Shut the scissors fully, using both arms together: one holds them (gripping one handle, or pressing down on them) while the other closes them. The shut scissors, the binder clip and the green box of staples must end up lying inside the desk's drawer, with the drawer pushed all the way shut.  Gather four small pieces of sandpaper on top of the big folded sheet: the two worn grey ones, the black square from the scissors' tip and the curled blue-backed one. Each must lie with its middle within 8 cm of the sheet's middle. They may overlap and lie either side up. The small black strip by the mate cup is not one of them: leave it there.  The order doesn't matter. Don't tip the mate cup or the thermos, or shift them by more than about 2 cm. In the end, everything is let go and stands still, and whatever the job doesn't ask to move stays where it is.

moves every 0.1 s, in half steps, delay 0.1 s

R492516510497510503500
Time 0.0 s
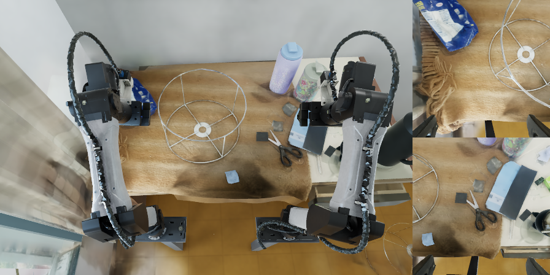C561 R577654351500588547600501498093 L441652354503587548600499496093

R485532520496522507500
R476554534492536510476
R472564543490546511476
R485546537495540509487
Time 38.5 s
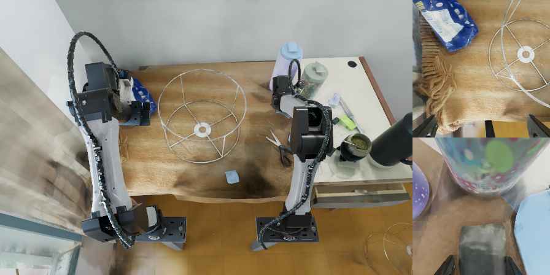C561 R587724409546578542570497428052 L441652354503587548600499496093

R498528487493500502494
R498526487493500502494
R497526484491500501494
R497524484489498501494
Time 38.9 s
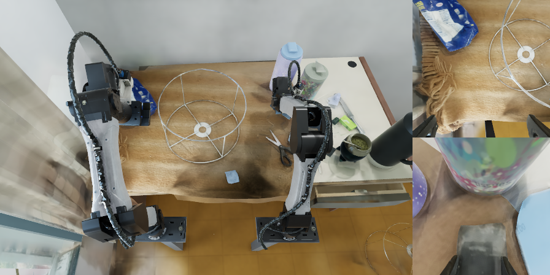C561 R587725410546577543570498428044 L441652354503587548600499496093

R498524482489498502494
R498524482489500502494
R498522482489500502494
R498522482489500501494
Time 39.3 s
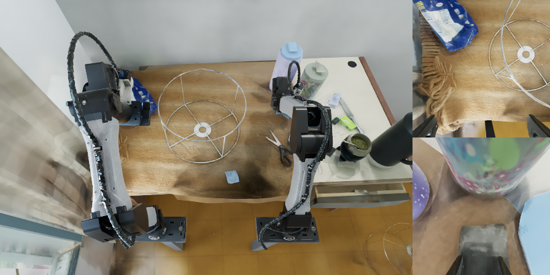C561 R587725411546577544570499428034 L441652354503587548600499496093

R498522480489500501494
R498522480489500501494
R500522481489500502494
R500522481489500502494
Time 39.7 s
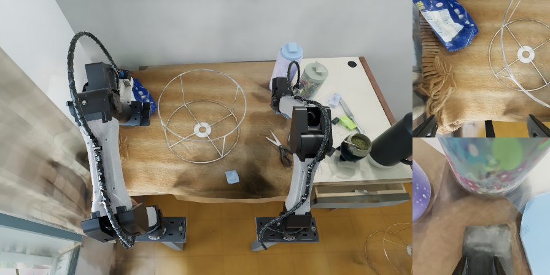C561 R587725411546577545570499429026 L441652354503587548600499496093

R498522480489500502494
R501520479489500502494
R501522479489500502494
R499522478489500502494
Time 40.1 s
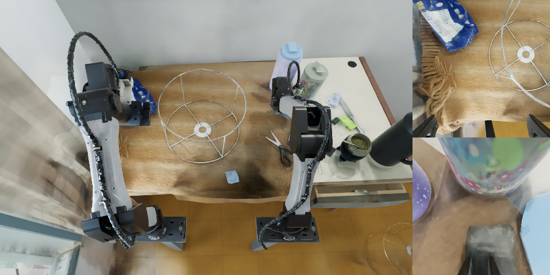C561 R587725411546577545570499429019 L441652354503587548600499496093

R499522478489500502494
R499522478487500502495
R501520479487500502495
R499522478489500502495
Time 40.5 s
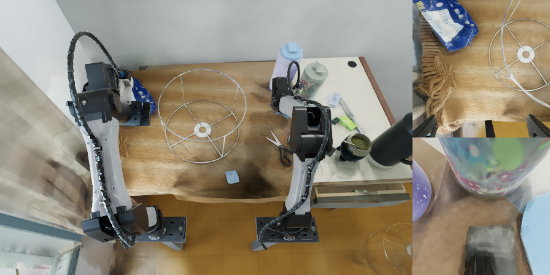C561 R587725411546577545570499429009 L441652354503587548600499496093

R501522479489500502495
R501522479489500502500
R499522478487500502500
R499520478487500502500
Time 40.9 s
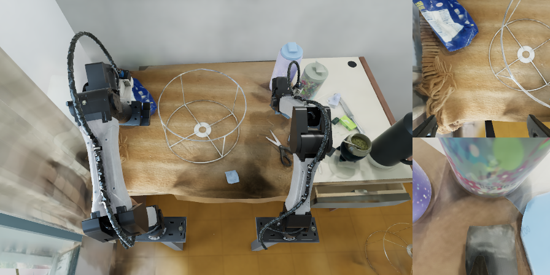C561 R587725411546577545570499429000 L441652354503587548600499496093

R495520473489500502500
R488520466489500502500
R475520455487500502500
R465520443487500502500
R452520431484500503500
R443520425485498506500
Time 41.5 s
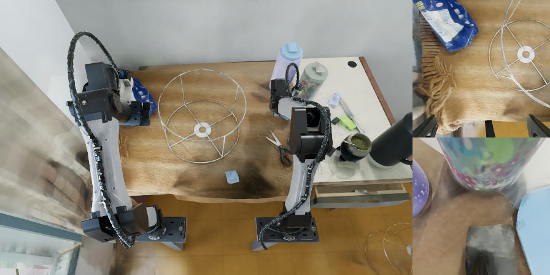C561 R586725409549575545569499427000 L441652354503587548600499496093

R451520441485496506500
R451520445485496507500
R454520448487496508500
R451518447486496510500
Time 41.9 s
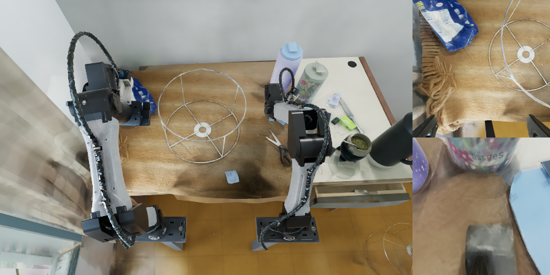C561 R582725403551574544568497427000 L441652354503587548600499496093

R452520450486494510500
R456518455486494510500
R458518456486494510500
R459518458486494510500
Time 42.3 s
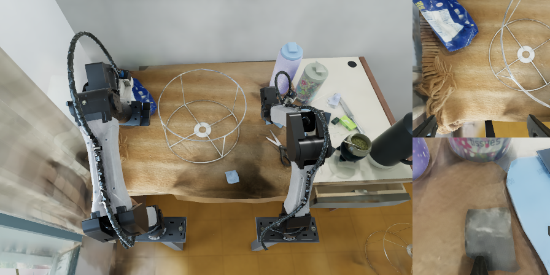C561 R579725400551574544567497426000 L441652354503587548600499496093

R459518458485494512500
R459518460485494512500
R459518460485492512500
R462518464485492512500
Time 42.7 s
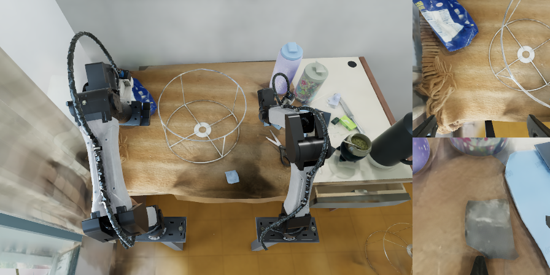C561 R577725398552574544567497426000 L441652354503587548600499496093

R467518466485492512500
R470518471486492510500
R470518471486492510500
R470518471486492510500
R472518471486492510500
R472518471485492512500
R472518471485492512500
R491492495485492512500
R509466518485492512500
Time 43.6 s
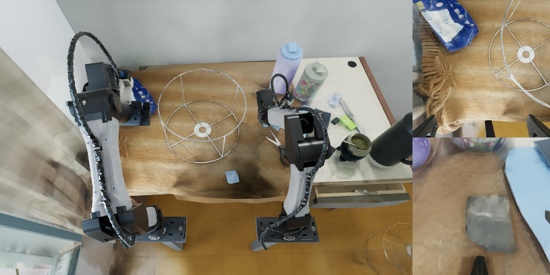C561 R576725397552574543567497426000 L441652354503587548600499496093

R524452529493482508540
R537438540508476501540
R532440541518474496540
R519444543522474497537
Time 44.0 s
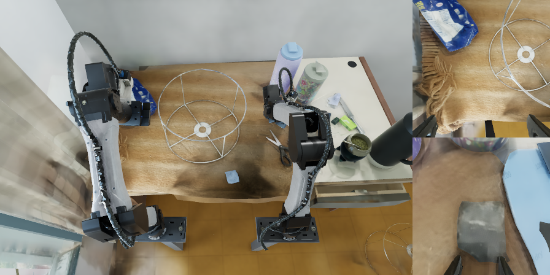C561 R579725397547579538570492429039 L441652354503587548600499496093

R510444544524476498528
R508444545526478498511
R508446543527480496500
R508444539524484498500
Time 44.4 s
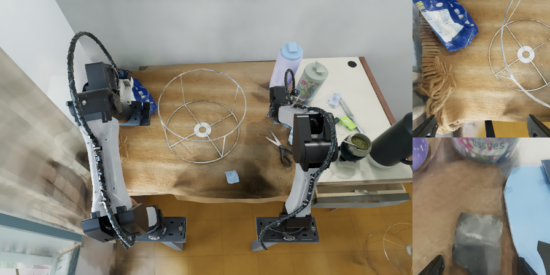C561 R583724399544577545577493437075 L441652354503587548600499496093

R503444533522490499500
R497444527520494498500
R496444524520496498500
R498444525519496500500
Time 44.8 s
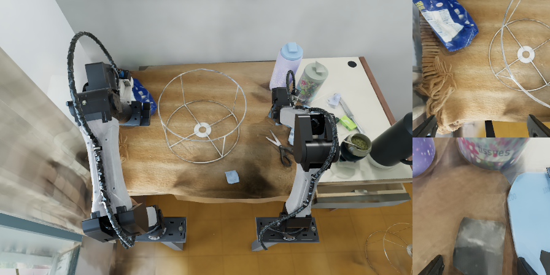C561 R583724400543576549580494440076 L441652354503587548600499496093

R499444523517496500500
R499444523517496500500
R498444525517496500500
R499446523517498500500
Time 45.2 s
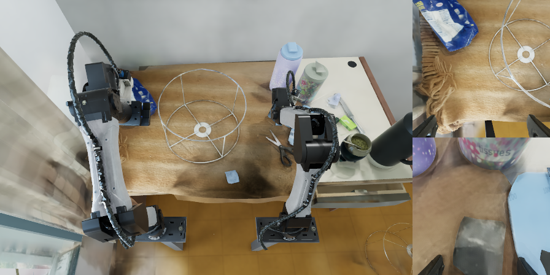C561 R583724400542576549580494441076 L441652354503587548600499496093

R500450523517498500500
R501460522515500499500
R500476517511500499500
R501490511506502500500
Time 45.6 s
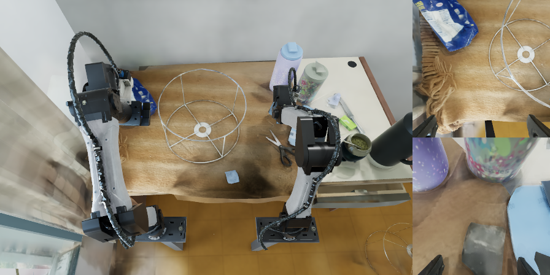C561 R583719402541573554581497441076 L441652354503587548600499496093

R502494507
R502496505
R501496504
R501496504
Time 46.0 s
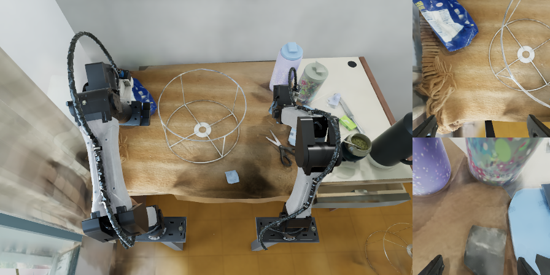C561 R583718403541573555581498441076 L441652354503587548600499496093

R501498503
R501498503
hold
hold
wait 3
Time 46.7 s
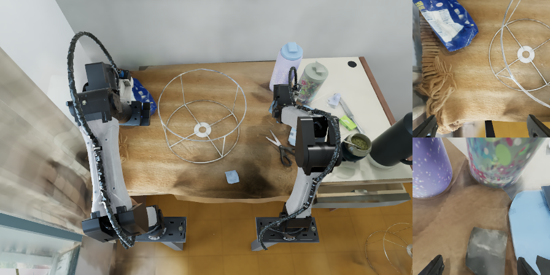C561 R583717403541572555581499441076 L441652354503587548600499496093

R500520494494500500500
R499534491490500499500
R498542489487500500500
R498550489487500500500
R499554489489500501500
R499544489492500499500
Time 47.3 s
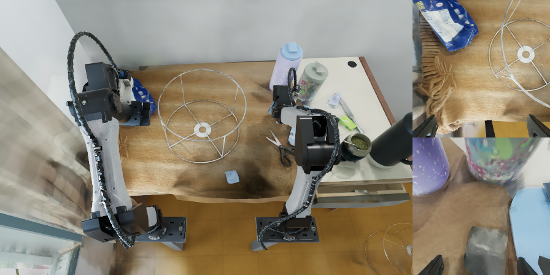C561 R583720403542573554581498441076 L441652354503587548600499496093

R500540487494500500500
R500540483494500500500
R498544476492500499500
R498550470490500499500
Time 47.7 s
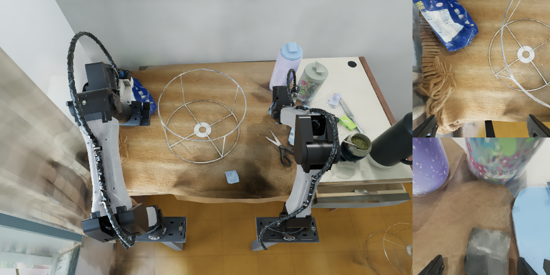C561 R583721403542573555581498441076 L441652354503587548600499496093

R498550470489500501500
R496544473490500499500
R497538478492498499500
R496536480492498499500
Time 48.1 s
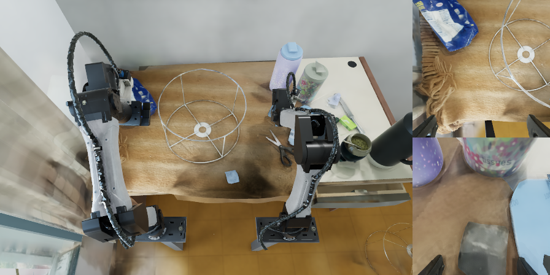C561 R583723402542573554580498440076 L441652354503587548600499496093

R496536480492498499500
R498534482492498499500
R496534482489498501500
R497530484489498501500
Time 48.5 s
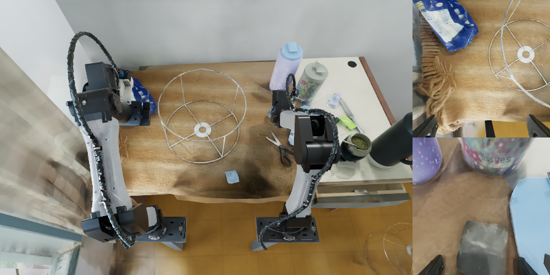C561 R583724401542573554580498440076 L441652354503587548600499496093

R496524488492498499500
R496522488492498499500
R496522486492498499500
R497522484491498501500
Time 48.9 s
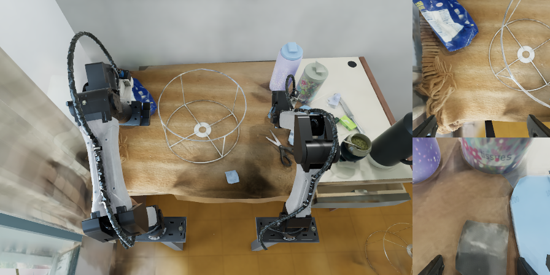C561 R583725401542573554580498440076 L441652354503587548600499496093

R497522484491498501500
R497520484489498501500
R497520484489498501500
R497522484492498504500
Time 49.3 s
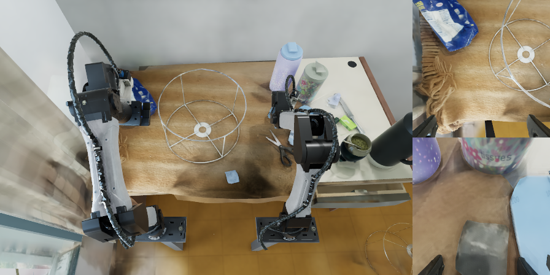C561 R583725401543572555580498440076 L441652354503587548600499496093

R496522488496498507500
R496522488496498507500
R496520486494498506500
R496520486492498506500
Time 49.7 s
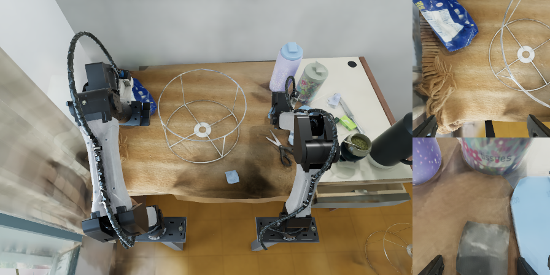C561 R583725402543571556580499440076 L441652354503587548600499496093

R496520486492498506500
R496520486492498506500
R496520486492498506500
R496520486490498505500
R496520486490498505500
R496520486494498506500
R496522486495498509500
R496522486495498509500
R494522485493496508500
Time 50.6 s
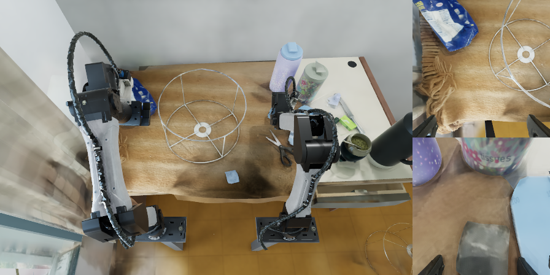C561 R583725402543571556580500440076 L441652354503587548600499496093

R494522485491496508500
R493522485491496508500
R493522485490496509500
R493522485490496509500
R494522485490496509500
R493522485490496509500
R493522485491496508495
R493522485491496508495
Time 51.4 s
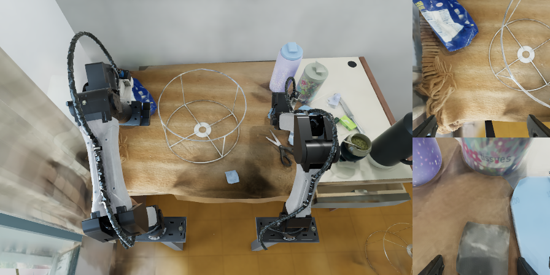C561 R583725402543571557580500440075 L441652354503587548600499496093

R493522485490496509494
R493524485490496509494
R493524485490496509494
R493524485490496509494
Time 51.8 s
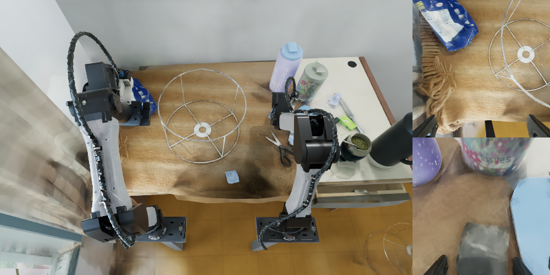C561 R583725402543570557580500440067 L441652354503587548600499496093

R493524485490498509494
R493524485490498509494
R491524484490498509494
R491524484490496509494
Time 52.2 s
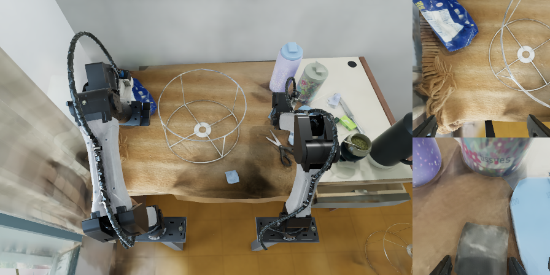C561 R583725402543570557580500440058 L441652354503587548600499496093

R491524484490496509494
R491524484490496509494
R491524484490496509494
R491524484490496509494
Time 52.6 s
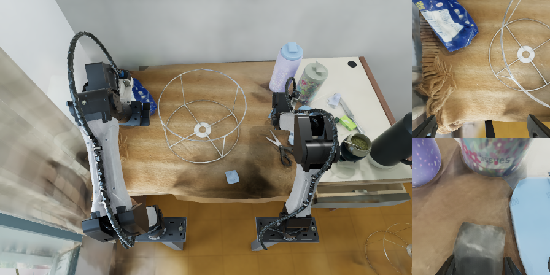C561 R584725402543570557580500440050 L441652354503587548600499496093

R491524484490498509494
R491524484490498509495
R492498499490496509495
R493472514490498509507
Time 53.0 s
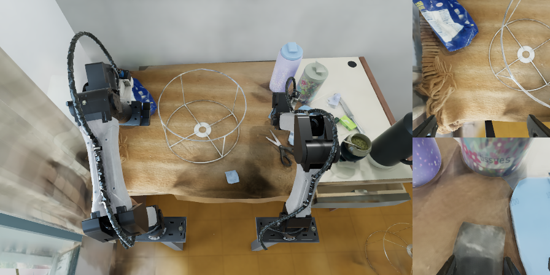C561 R584725402542571557580500440049 L441652354503587548600499496093

R492448529491498508500
R496426541496498507500
R508400532
R520376522510502501500
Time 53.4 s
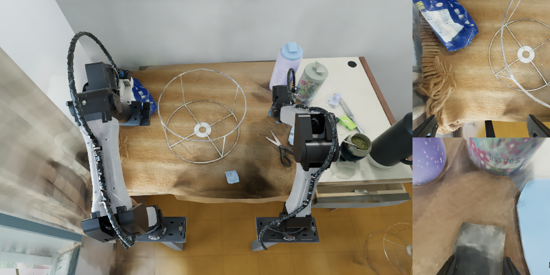C561 R582724403539577551581497442049 L441652354503587548600499496093

R545384499513502498500
R570382488518502496500
R585382487523502495500
R563402494523500495500
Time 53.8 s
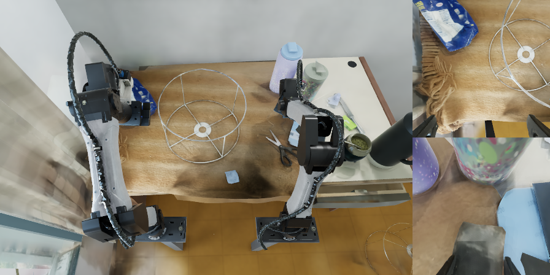C561 R588715401539579547580496441049 L441652354503587548600499496093

R555434494521496495500
R551456492521496495500
R553460495523496493500
R557446507529498491500
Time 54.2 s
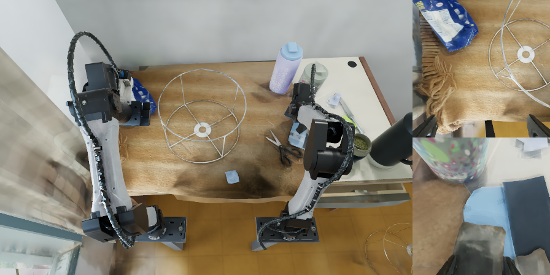C561 R597717393539581544580494440049 L441652354503587548600499496093

R544426526533496490500
R527426537535496491500
R518430540532496492500
R515438537530498491500
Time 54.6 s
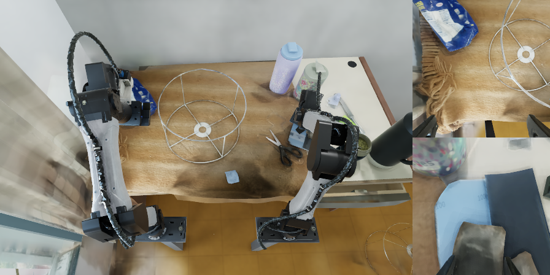C561 R601721390539580545580493441049 L441652354503587548600499496093

R517440536530500493500
R518444534530500493500
R518448534528500493500
R519450532525500494500
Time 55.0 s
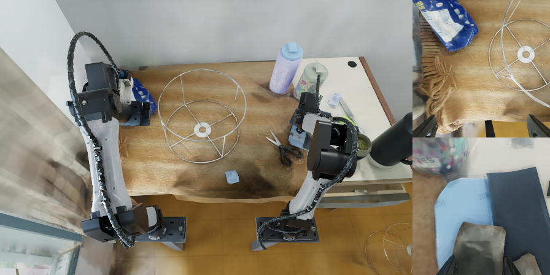C561 R601722390539579547581494442049 L441652354503587548600499496093

R518452534525500494500
R518450534525502494500
R516450533523502493519
R516448533523502495519
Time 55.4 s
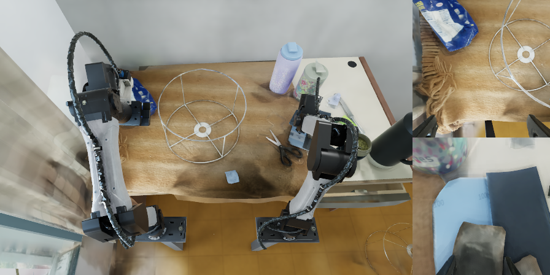C561 R602723390539578548581495442053 L441652354503587548600499496093

R517448531521502495511
R517450531521502495500
R517450531521502495500
R516452529518502496500
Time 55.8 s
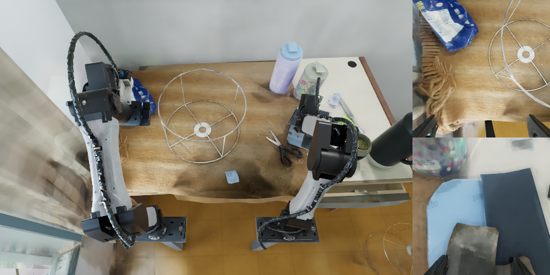C561 R602722390540577550581496442067 L441652354503587548600499496093

R511456523516500495500
R508462520514500496500
R505466516511500498500
R502474511507500498500
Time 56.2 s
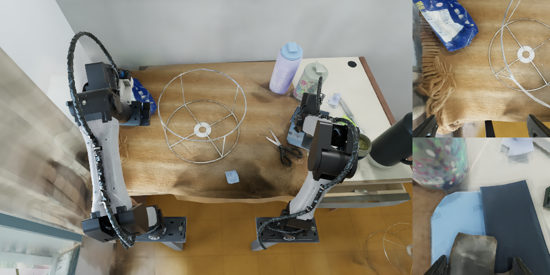C561 R603719393541574553581498441067 L441652354503587548600499496093

R502484507
R500496500
R499502497
R499504496
